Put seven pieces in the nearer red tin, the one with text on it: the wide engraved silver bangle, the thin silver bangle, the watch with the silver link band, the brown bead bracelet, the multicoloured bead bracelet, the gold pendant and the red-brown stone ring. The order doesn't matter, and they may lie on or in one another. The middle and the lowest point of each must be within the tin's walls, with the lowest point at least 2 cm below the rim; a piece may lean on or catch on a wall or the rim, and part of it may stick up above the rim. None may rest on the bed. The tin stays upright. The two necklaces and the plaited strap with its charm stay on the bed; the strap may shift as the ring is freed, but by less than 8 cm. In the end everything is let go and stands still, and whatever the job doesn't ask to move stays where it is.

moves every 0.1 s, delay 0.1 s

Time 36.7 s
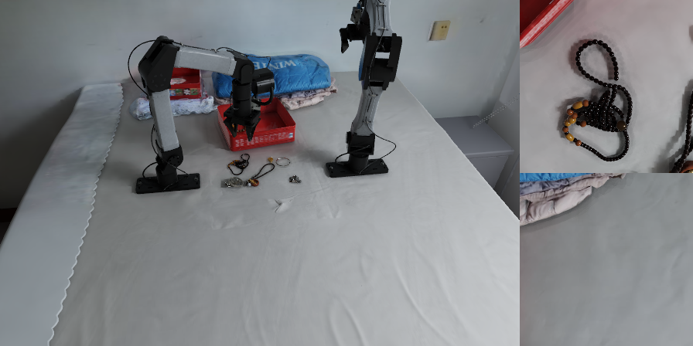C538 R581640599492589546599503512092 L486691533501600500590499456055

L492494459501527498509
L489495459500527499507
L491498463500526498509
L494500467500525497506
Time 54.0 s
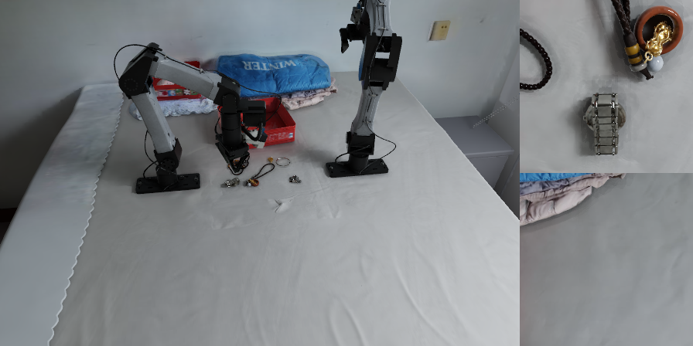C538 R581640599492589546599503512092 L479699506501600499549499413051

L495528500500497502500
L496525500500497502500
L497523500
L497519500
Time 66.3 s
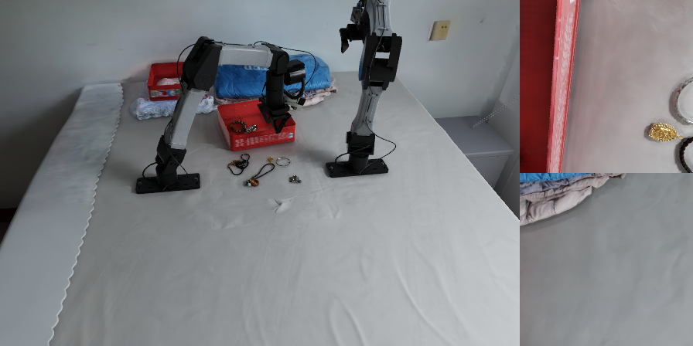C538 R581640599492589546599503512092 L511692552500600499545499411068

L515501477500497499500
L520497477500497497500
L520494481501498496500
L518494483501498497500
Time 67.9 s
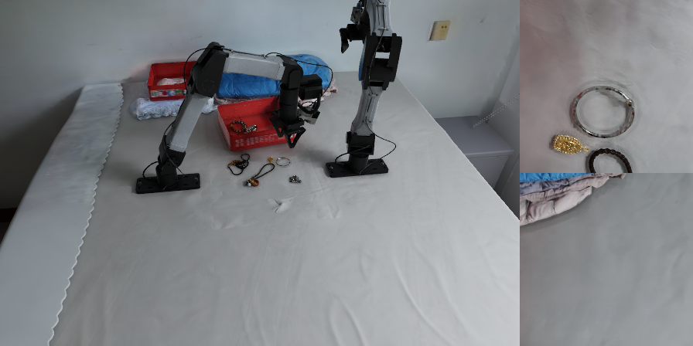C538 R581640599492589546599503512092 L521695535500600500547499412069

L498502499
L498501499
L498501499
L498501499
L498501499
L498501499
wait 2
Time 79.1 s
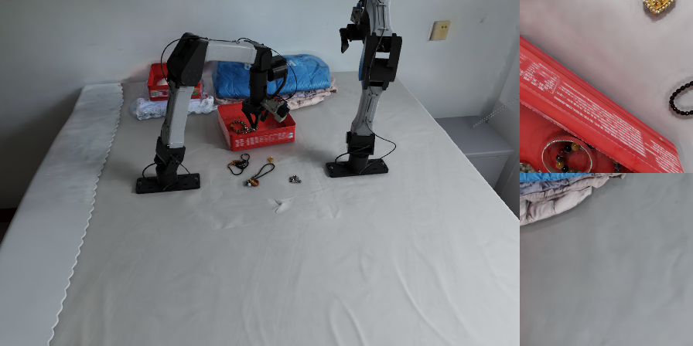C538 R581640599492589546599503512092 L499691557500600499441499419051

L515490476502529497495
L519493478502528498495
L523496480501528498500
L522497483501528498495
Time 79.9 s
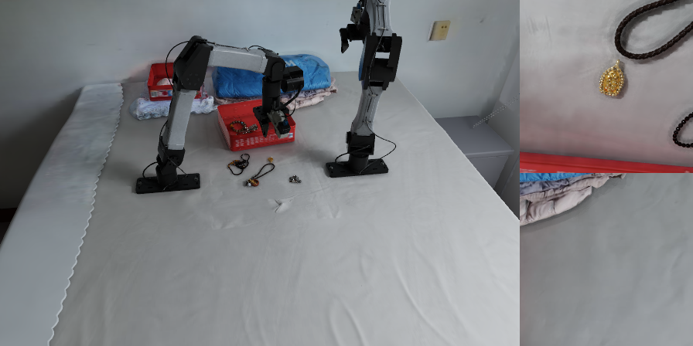C538 R581640599492589546599503512092 L509691543500600499408500461041

L500511495499508502500
L498512495499507503500
L499511496499506502500
L499511496499505502500
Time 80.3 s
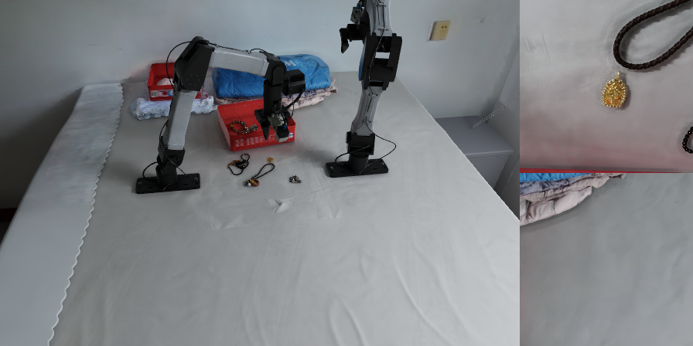C538 R581640599492589546599503512092 L510694541500600500405500467041

L499511495498505502500
L499509496498504502500
L499506497499503502500
L500504498499503501500
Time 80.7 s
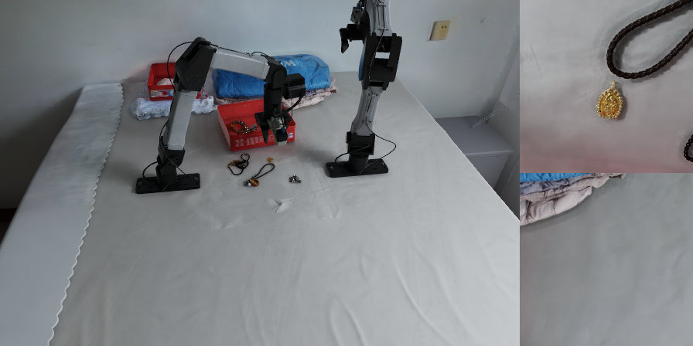C538 R581640599492589546599503512092 L509696540499600499405499470041

L500503498
L500503499
L500503499
L500503499
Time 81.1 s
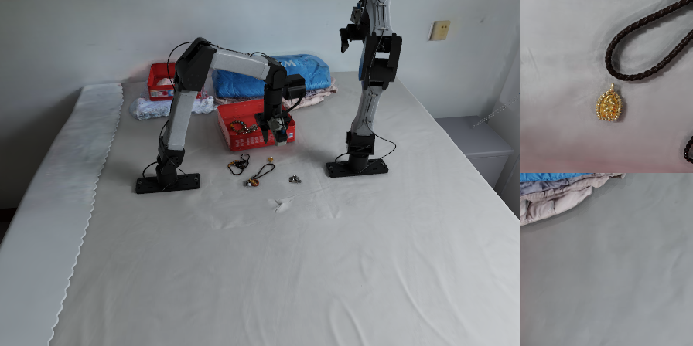C538 R581640599492589546599503512092 L510696540499600499404498471041

L500503499
L500502499
L500502499
L500502499
L500502499
L500502499
L500502499
L500502499
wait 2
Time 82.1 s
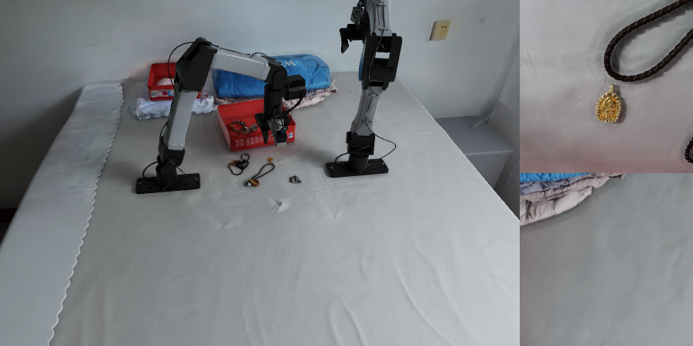C538 R581640599492589546599503512092 L510697540498600499404498472041

hold
hold
L500511498499502500500
L501523497499503500500
L499530496499504501500
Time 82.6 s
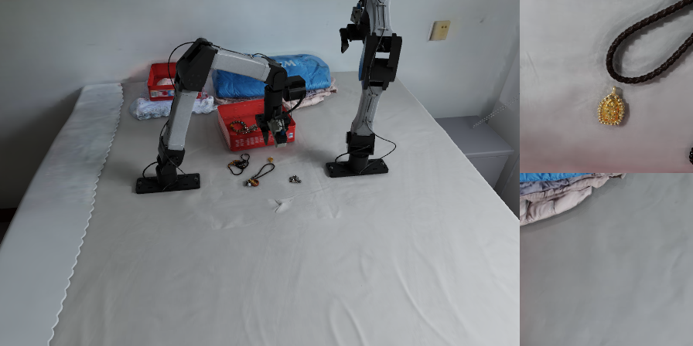C538 R581640599492589546599503512092 L510699540499600499404499473041

L498530495499504502500
L498525496499504501500
L499522498
L499519498
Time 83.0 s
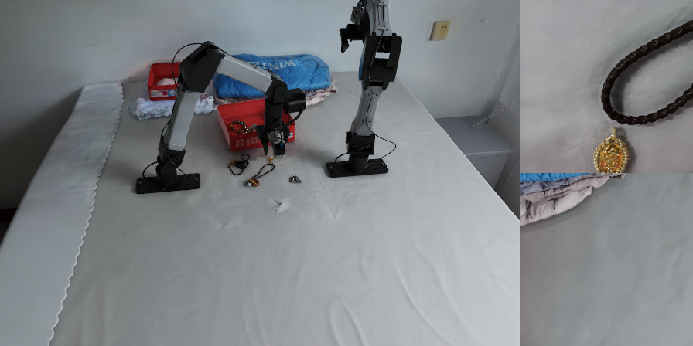C538 R581640599492589546599503512092 L510709539498600499403498477041

L499517498499499500500
L499512498
L499509499
L500505499500499500495
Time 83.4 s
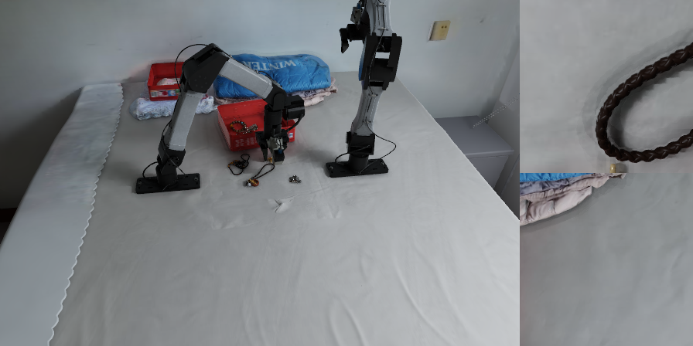C538 R581640599492589546599503512092 L510714539498600499402497478041

L500503499500499500495
L499503499499499501492
L498503499499499501492
L497503499499499501492
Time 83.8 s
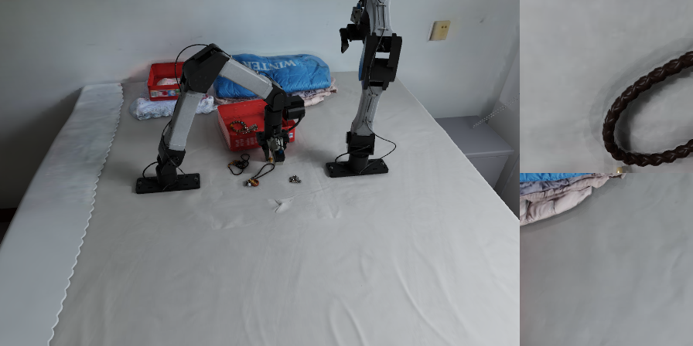C538 R581640599492589546599503512092 L510714539499600499402499478032

L497503499499499501492
L497503498499499501492
L496503498499499502492
L495503498499499502492
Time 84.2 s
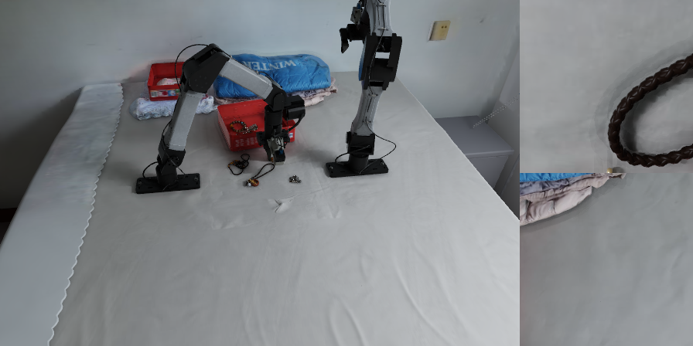C538 R581640599492589546599503512092 L511714539500600499402499478020

L496503498499499502492
L496503498499499502492
L496503498499499502495
L496503499499499502506
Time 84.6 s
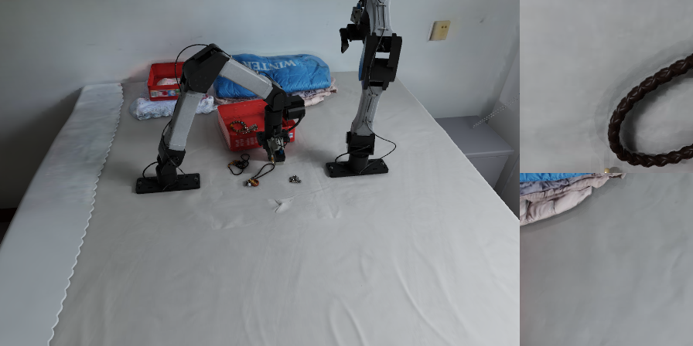C538 R581640599492589546599503512092 L511714539500600499402499478018

L502485501501499498500
L509466503502499494500
L508453503502499494500
L512441505503499491500
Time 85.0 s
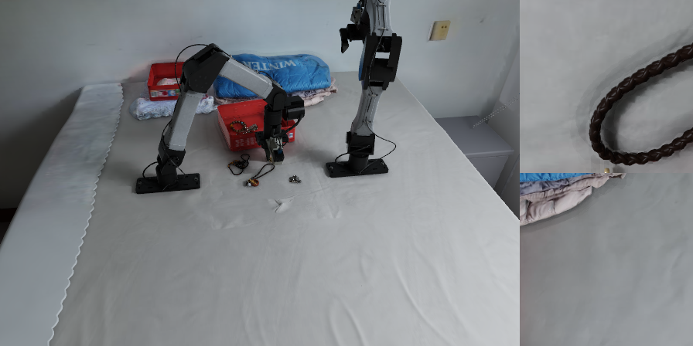C538 R581640599492589546599503512092 L509713539496600498402496478018

L512435505503499491500
L510436503503499492500
L509440503503499492500
L507443503503499492500
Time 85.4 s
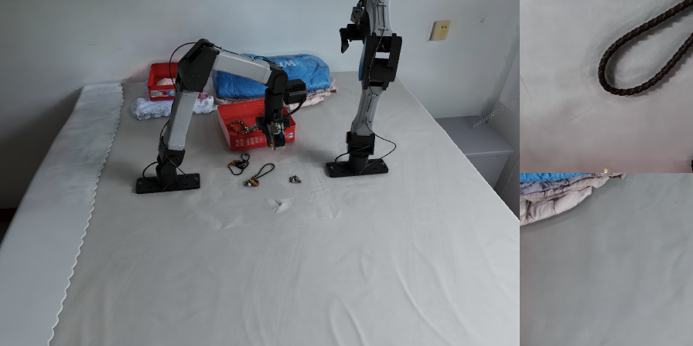C538 R581640599492589546599503512092 L510698539497600498402497478018

L506461502502499493500
L505478502502499495500
L502490501501499497500
L501494501
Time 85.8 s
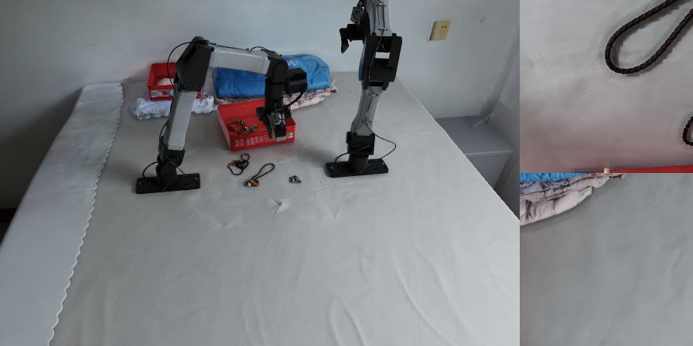C538 R581640599492589546599503512092 L510691539499600499402498478018

L501497500500499499500
L499499500
L499502500500499501500
L498504499
L498503499
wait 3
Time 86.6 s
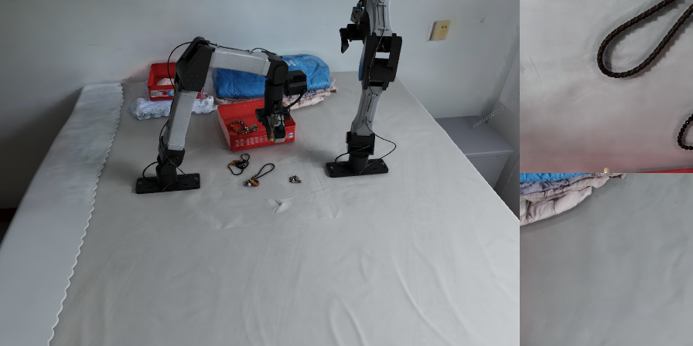C538 R581640599492589546599503512092 L510692539497600498402497478018

hold
hold
hold
hold
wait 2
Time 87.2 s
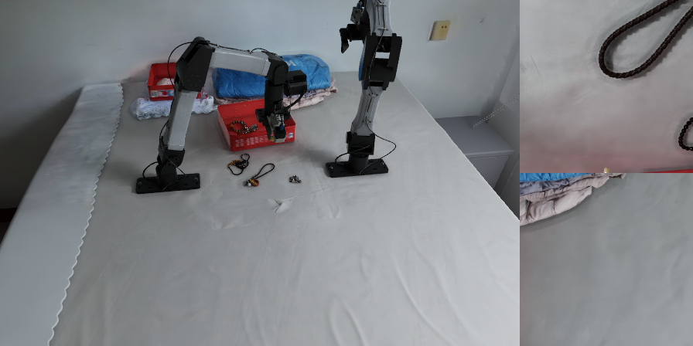C538 R581640599492589546599503512092 L510692539497600498403497478018

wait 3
L498493514500498499500
L495486528501497498500
L496483533501496497500
L493484541501496497500
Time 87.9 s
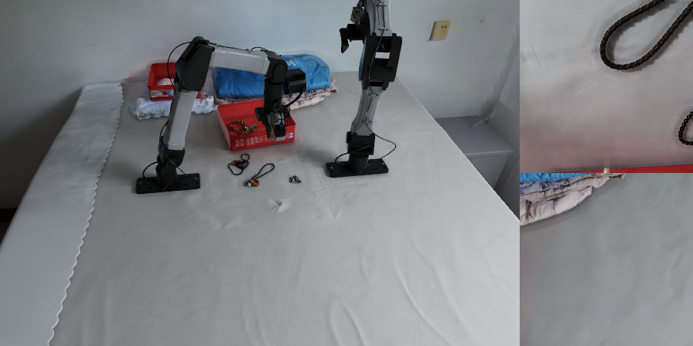C538 R581640599492589546599503512092 L509691542498600498403498475018

L490488542501496498500
L487492544500494500500
L487495545500493500500
L487497545500492500500
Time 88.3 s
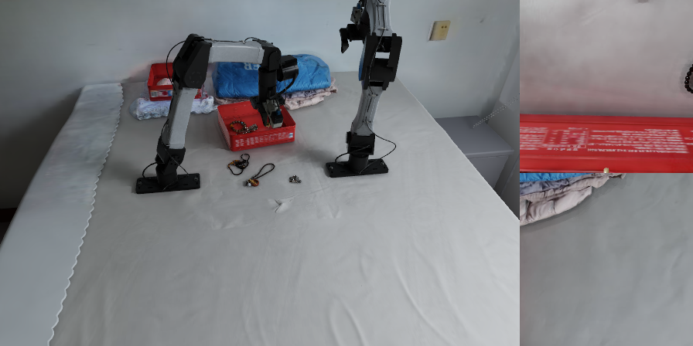C538 R581640599492589546599503512092 L506688555501600500406500467018

L486497544500492500500
L486499544500492500500
L486502545500492500500
L487506545500491500500
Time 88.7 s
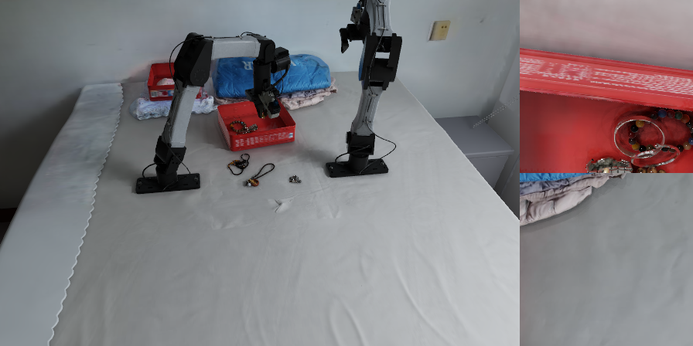C538 R581640599492589546599503512092 L501688568501600500410501457018

L487509546500490499500
L491506532500494499500
L491510530500497500500
L493514533
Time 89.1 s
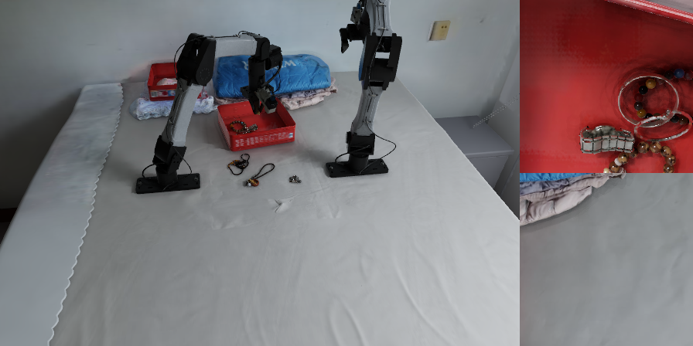C538 R581640599492589546599503512092 L497691579500600499415500448018

L489525533500500500500
L483533529498499502500
L484529519497500503500
L484532516496500503500
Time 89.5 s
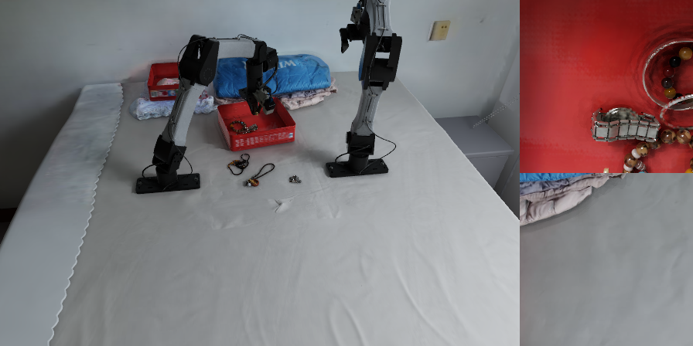C538 R581640599492589546599503512092 L495698587501600500416501446018

L486531518497500502500
L487526517
L487524515
L490521513
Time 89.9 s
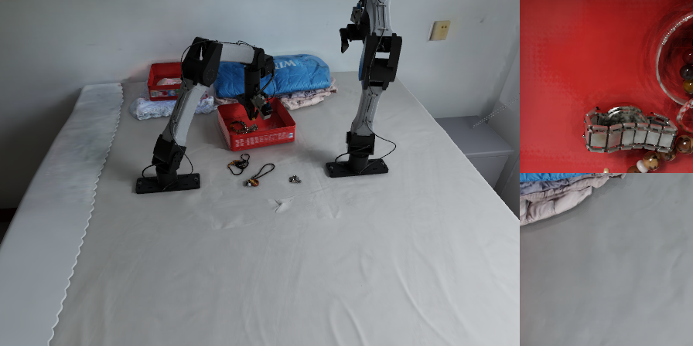C538 R581640599492589546599503512092 L492706592500600498416499445018

L490520513
L490518511
L490516510499500501500
L491514510
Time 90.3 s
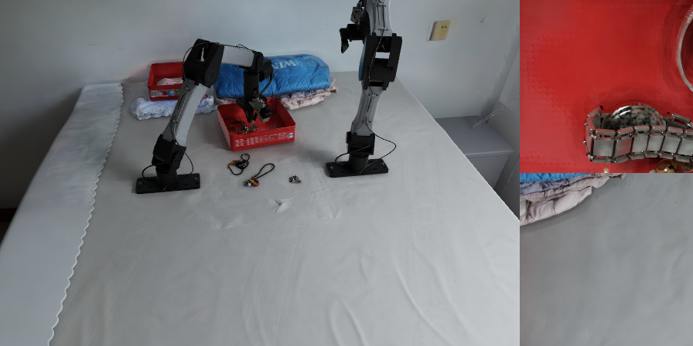C538 R581640599492589546599503512092 L491710595500600498416499445018

L494511505
L496510501
L498508499
L499507499
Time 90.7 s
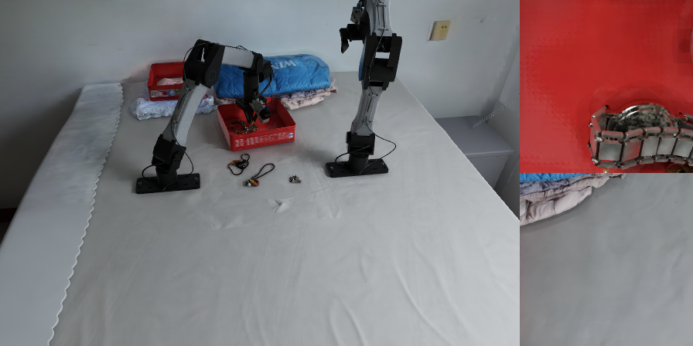C538 R581640599492589546599503512092 L491712596500600499416499445018

L497507500
L497507500
L497507500
L497507500
L497507500
L497507500
L497507500
L497505501
L498502501
L498501502
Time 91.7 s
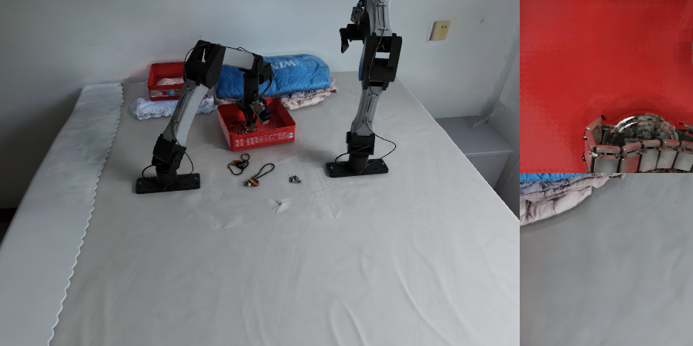C538 R581640599492589546599503512092 L491713595499600497416498445018

L498500502
L498500502
L498500502
L499500502
L499500501
L499500501
L499499502
L499499502
hold
L499499501500501500515
L499499501500501500515
L501485501501500499509
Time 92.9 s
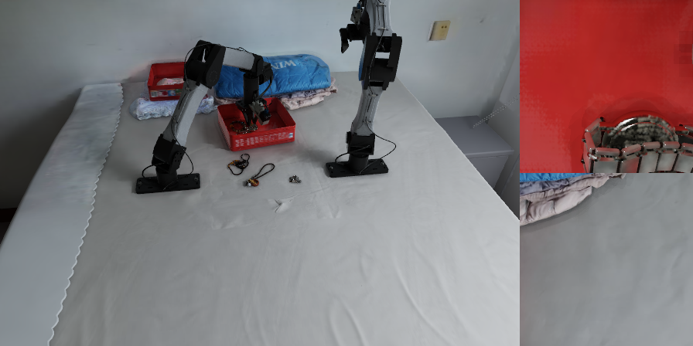C538 R581640599492589546599503512092 L491714595499600497416497445028

L503471501503498497500
L505458503505497496500
L508445507507496494500
L508436504508494493500
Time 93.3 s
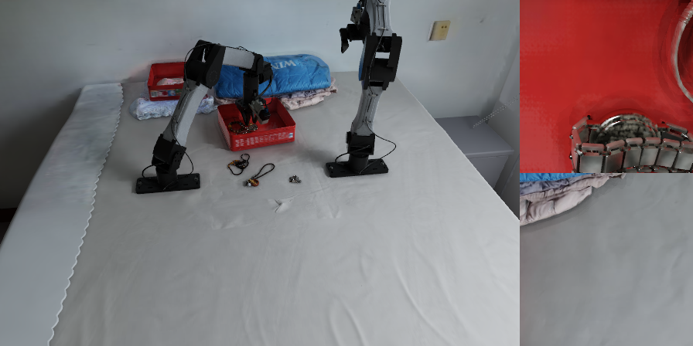C538 R581640599492589546599503512092 L490711594497600495417495444032

L508432499508493493500
L507436489507491494500
L508442483506490494500
L506458474503485496500
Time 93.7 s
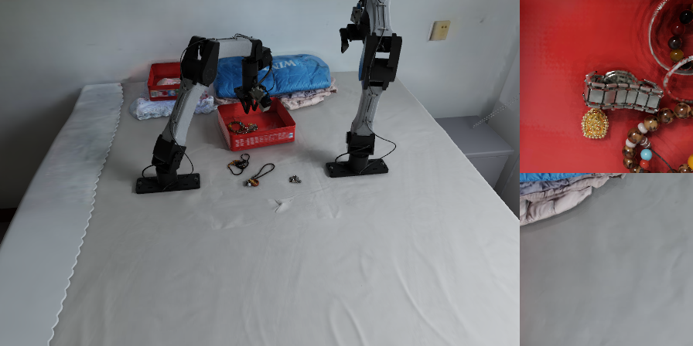C538 R581640599492589546599503512092 L490697592499600498421498438032

L503471469501479498500
L502480466501475498500
L504484465501473497500
L505484465502471496500
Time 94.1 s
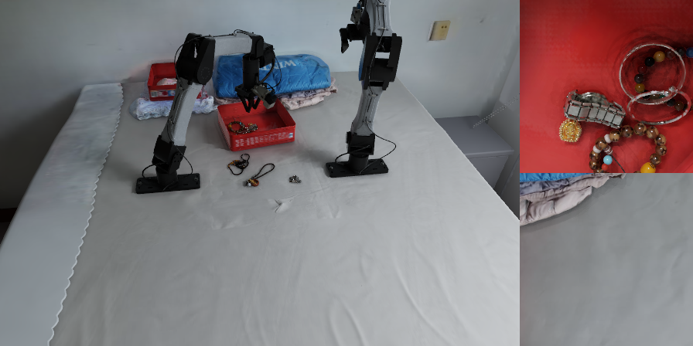C538 R581640599492589546599503512092 L491692583499600497434497425032

L506483466503470495500
L505484464503470496500
L505486463502470496500
L505487463502470496500
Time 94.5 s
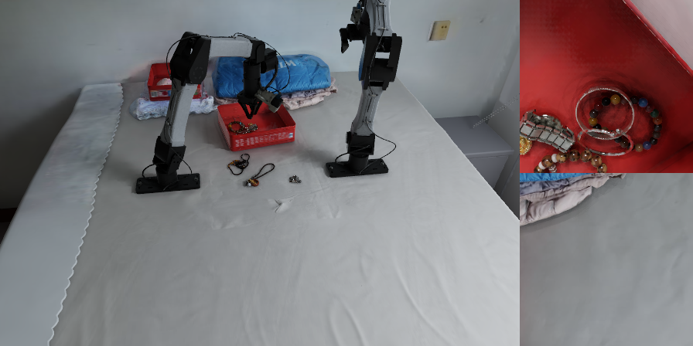C538 R581640599492589546599503512092 L492692571499600498456498410032

L505487464502470496500
L505487465502469496500
L505488465502469495500
L505488465502469495500
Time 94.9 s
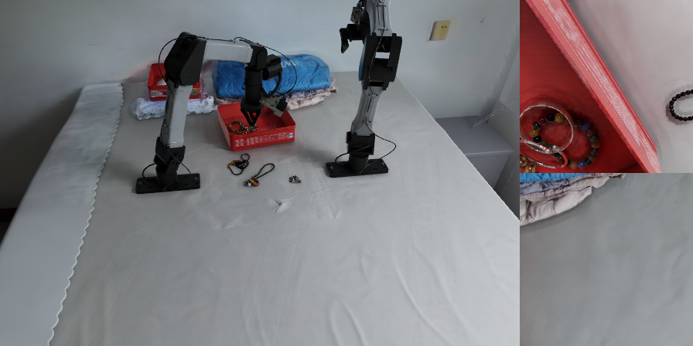C538 R581640599492589546599503512092 L494691559499600498482498402032

L504488464501469496500
L505488464501469496500
L505490464501469495500
L505490464501469495500
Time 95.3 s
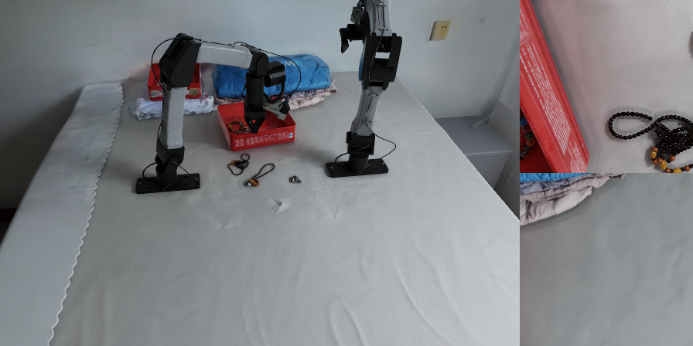C538 R581640599492589546599503512092 L495691547499600499509499400032

L504489464501469495500
L504490464501469495500
L504490464500468495500
L504491466500468496500
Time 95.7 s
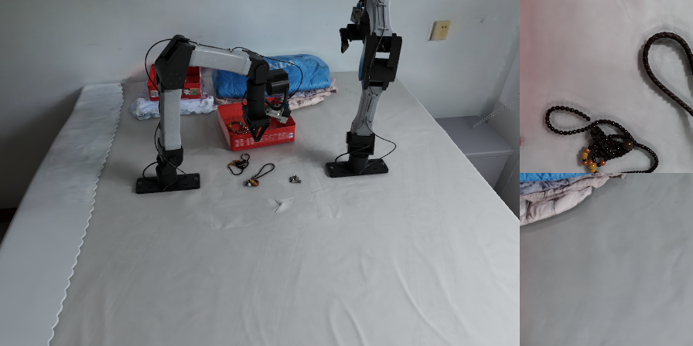C538 R581640599492589546599503512092 L496691534500600499535499406032

L504492467500468496500
L503494468500469496500
L503496470500470495500
L502494480500477495500
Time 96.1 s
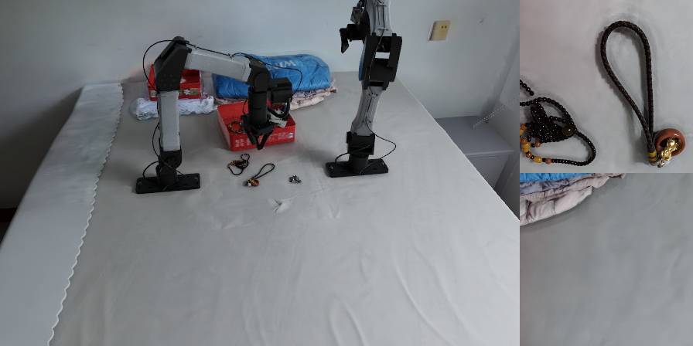C538 R581640599492589546599503512092 L497692523500600500559500419032

L501498485500483497500
L501501488500488498500
L501504487500491498500
L501504489500493499500
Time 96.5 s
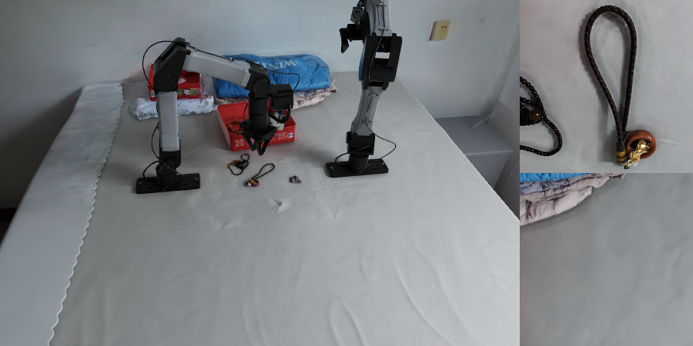C538 R581640599492589546599503512092 L498693518500600500572500430032

L500504491499494500500
L500504492499496500500
L500505492499496500500
L500506491499497500500
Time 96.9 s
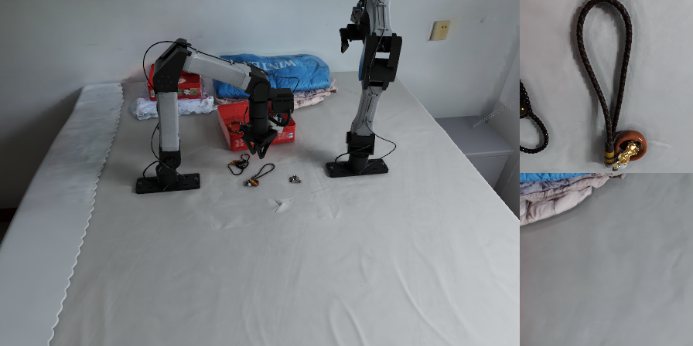C538 R581640599492589546599503512092 L498695516500600500575500434032

L500506491500497501500
L500504493
L500502495
L500500497
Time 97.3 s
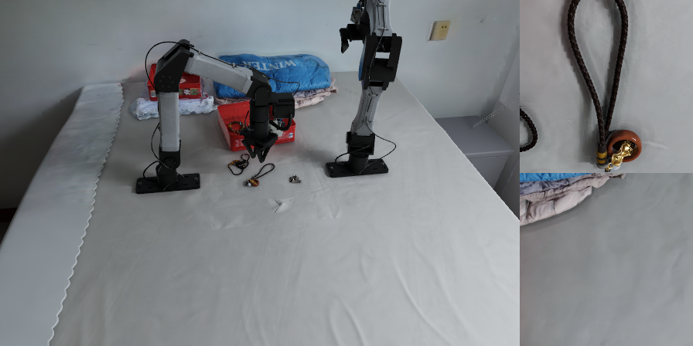C538 R581640599492589546599503512092 L498697514499600500577501436032

L500499498
L500499498
hold
hold
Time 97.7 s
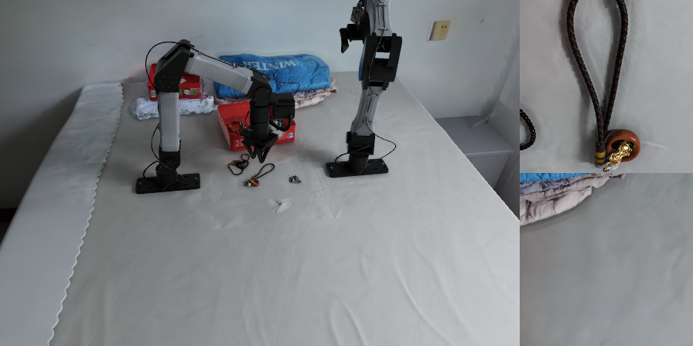C538 R581640599492589546599503512092 L498697514498600500577501437032

L499510503500499499495
L498522508500497499495
L495527508
L494528506
L496525503500499501500
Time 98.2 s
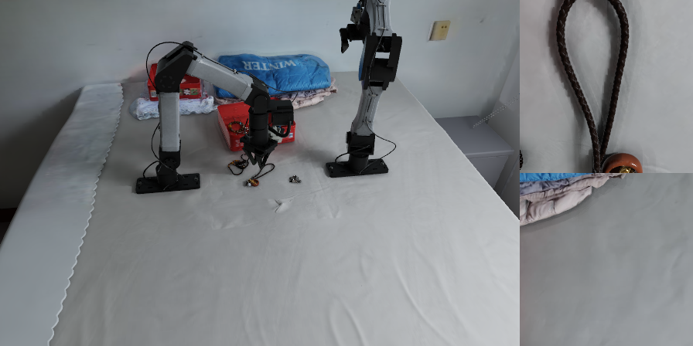C538 R581640599492589546599503512092 L498704514501600500578499437028

L497523499500501501500
L497519499
L497516501
L498512501
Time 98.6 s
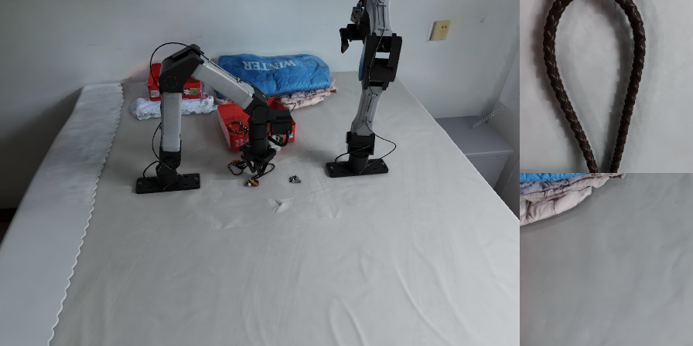C538 R581640599492589546599503512092 L498712514500600500578500437028

L499509501
L499505501500500501495
L499503501500500501495
L500501501500500500492
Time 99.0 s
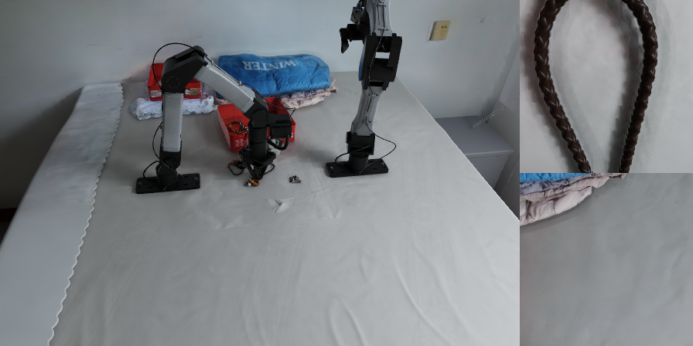C538 R581640599492589546599503512092 L497714514500600500578500437025

L499501501500500501492
L499501502500500501492
L499501502500500501493
L499501502500500501494
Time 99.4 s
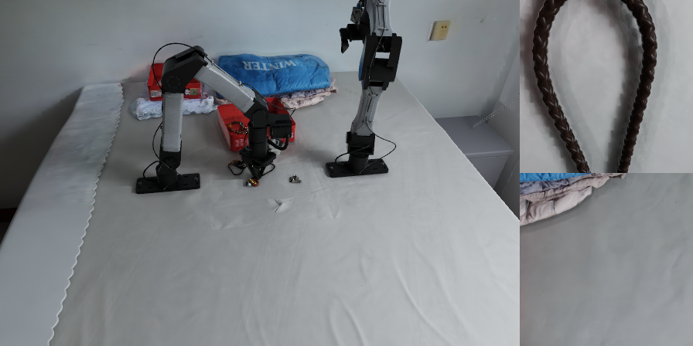C538 R581640599492589546599503512092 L498714514500600499578499437014

L499501502500500501495
L499501502500500501495
L499501502500500501495
L505485503501500497506
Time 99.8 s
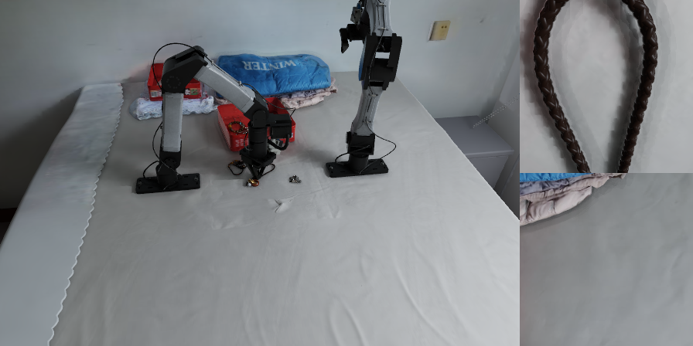C538 R581640599492589546599503512092 L498714514500600499578499437013

L512469504502500493500
L513462504502500493500
L515458505502500491500
L500471507501499495500
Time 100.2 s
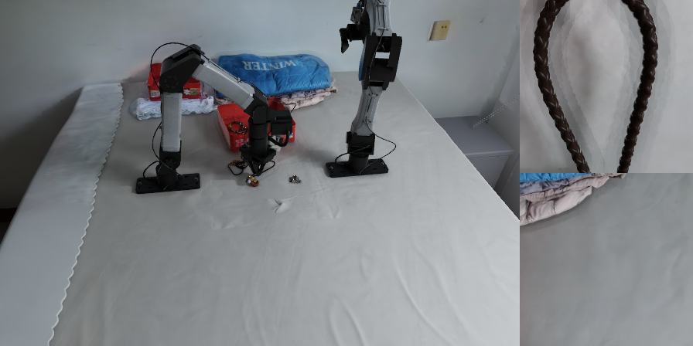C538 R581640599492589546599503512092 L498710514501600499578499437013

L485484510501499499500
L481491509501499498500
L478496510
L480501508501500497500
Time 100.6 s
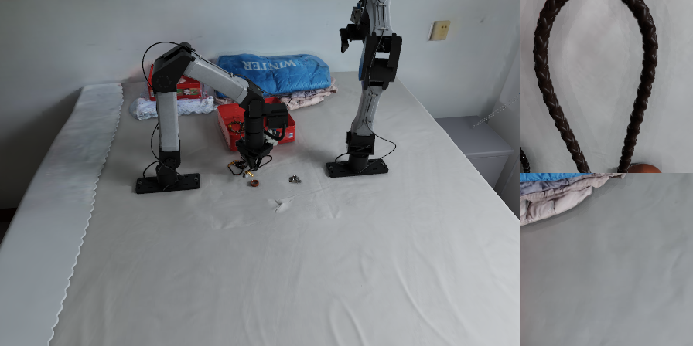C538 R581640599492589546599503512092 L494707514501600499578499438013

L484504508501501497500
L489511503501502499500
L494516499500502502500
L498512499
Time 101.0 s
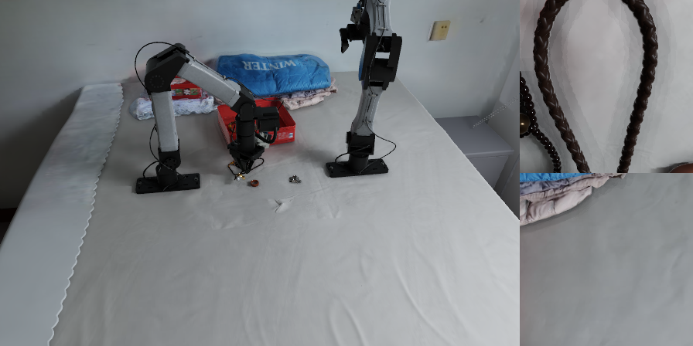C538 R581640599492589546599503512092 L489710515501600499579499438013

L499509501
L499503501501501500517
L500501501501501499517
L500500501501501499509
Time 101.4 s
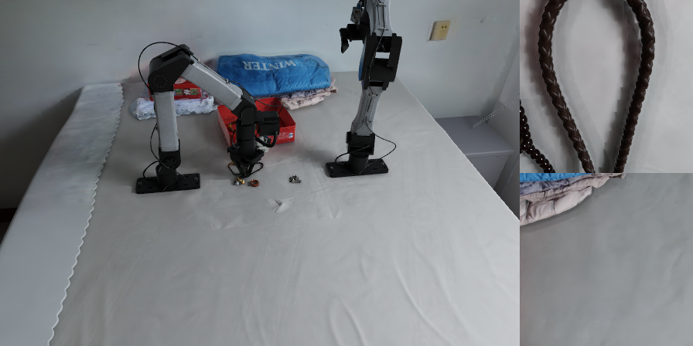C538 R581640599492589546599503512092 L488713515499600499579500438024

hold
L507478502501501496500
L513457503502501492500
L516447501502501491500
